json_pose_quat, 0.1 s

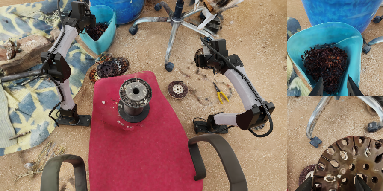R 320 -314 275, 66 17 -73, 27 -96 2, 60. L 576 347 293, 83 -7 -55, -8 -100 1, 34. Camera -294 -22 1043, 43 2 -90, 5 -100 0
{"right": {"position": [0.320, -0.314, 0.275], "rotation": [0.039, -0.921, -0.130, -0.364], "gripper": 0.060}, "left": {"position": [0.576, 0.347, 0.293], "rotation": [0.024, 0.881, -0.030, 0.472], "gripper": 0.034}}

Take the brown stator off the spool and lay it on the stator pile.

{"right": {"position": [0.353, -0.351, 0.223], "rotation": [0.027, -0.942, -0.093, -0.321], "gripper": 0.019}}
